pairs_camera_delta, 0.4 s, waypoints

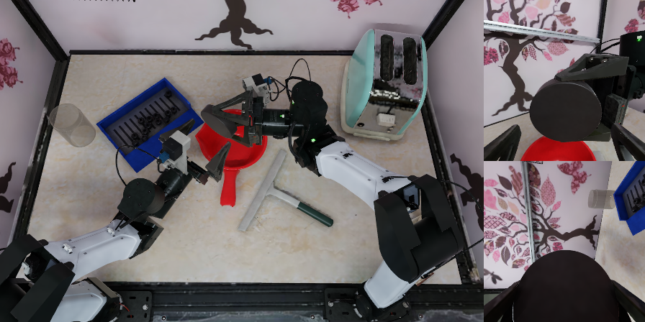R -44 -86 714, -100 -5 7, 5 36 93, 83. L -71 -53 705, 58 -80 17, 81 53 -26, 93. Camera 875, 0 -40 -92

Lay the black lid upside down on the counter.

R: position x=+0 y=+0 z=+0 rotation rx=-0.1 ry=+0.0 rz=+0.0 grip=-41 | L: position x=+18 y=-24 z=+4 rotation rx=+0.2 ry=+0.2 rz=+0.8 grip=+1
